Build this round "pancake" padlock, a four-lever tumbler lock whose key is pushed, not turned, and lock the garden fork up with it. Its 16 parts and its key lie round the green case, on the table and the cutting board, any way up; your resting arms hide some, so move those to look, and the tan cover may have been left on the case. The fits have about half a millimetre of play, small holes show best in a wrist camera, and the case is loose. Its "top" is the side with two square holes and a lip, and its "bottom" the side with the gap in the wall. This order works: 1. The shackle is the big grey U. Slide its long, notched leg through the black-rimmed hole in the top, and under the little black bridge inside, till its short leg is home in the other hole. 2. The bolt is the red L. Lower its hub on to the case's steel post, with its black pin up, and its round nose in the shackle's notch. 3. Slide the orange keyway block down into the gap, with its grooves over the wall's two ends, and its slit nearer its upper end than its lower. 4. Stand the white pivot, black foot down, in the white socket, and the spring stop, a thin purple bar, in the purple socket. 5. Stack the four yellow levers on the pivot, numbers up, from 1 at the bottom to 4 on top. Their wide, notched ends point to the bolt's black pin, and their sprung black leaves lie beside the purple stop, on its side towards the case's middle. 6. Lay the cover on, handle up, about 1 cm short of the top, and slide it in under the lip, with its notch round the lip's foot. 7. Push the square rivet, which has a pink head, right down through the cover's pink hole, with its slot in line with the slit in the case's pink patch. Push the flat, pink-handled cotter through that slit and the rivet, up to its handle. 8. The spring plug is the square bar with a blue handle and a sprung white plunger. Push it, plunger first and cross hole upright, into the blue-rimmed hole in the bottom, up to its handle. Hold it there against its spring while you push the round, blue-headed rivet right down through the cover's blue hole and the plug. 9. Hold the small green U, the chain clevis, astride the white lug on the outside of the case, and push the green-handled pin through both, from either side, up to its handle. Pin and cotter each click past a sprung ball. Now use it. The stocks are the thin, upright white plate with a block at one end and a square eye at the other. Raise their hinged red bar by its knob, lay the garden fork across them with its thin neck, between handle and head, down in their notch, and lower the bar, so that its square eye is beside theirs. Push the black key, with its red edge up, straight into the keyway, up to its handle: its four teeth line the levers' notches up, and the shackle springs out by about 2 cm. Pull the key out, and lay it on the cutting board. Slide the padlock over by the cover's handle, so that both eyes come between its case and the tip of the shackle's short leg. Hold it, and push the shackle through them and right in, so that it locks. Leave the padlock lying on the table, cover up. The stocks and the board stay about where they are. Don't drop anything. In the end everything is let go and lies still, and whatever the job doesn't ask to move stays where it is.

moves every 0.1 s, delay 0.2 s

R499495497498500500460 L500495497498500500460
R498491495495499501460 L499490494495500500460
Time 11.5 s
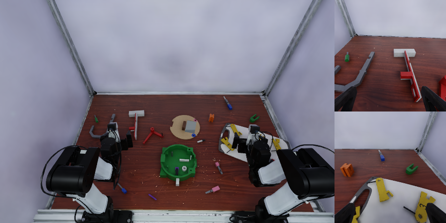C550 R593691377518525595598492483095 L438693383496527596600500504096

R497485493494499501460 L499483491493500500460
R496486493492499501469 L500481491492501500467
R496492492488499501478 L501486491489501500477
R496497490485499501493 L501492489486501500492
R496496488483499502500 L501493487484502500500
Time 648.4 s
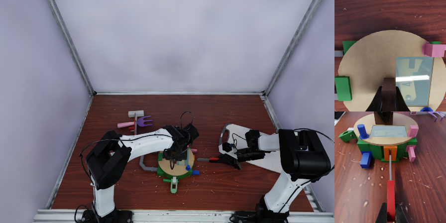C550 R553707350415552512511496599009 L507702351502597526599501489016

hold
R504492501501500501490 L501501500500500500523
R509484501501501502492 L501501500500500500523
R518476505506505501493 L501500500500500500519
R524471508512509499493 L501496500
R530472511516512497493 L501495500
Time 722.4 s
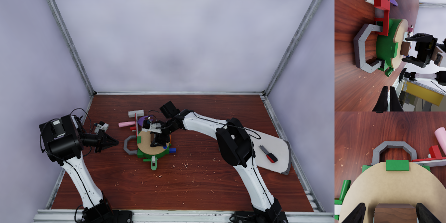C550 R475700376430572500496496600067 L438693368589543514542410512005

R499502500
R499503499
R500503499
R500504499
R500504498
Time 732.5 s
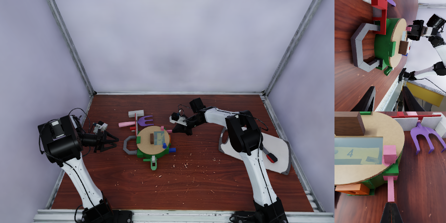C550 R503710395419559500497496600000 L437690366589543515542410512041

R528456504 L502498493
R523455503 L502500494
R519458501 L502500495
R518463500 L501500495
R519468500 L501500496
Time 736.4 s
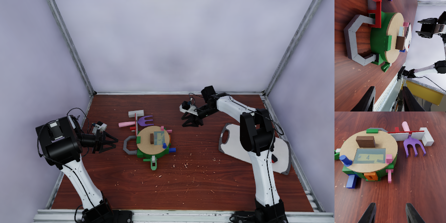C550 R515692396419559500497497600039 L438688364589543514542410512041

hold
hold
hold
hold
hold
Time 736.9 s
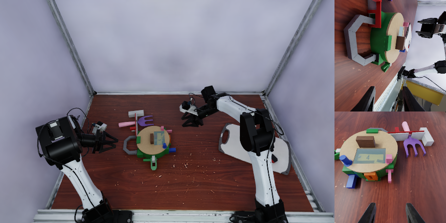C550 R515692396419558500497497600039 L438688364589543514542410512041

hold
hold
hold
hold
hold
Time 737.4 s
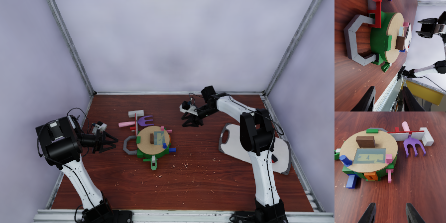C550 R515692396419558500497497600039 L437688364589543514542410512041

done
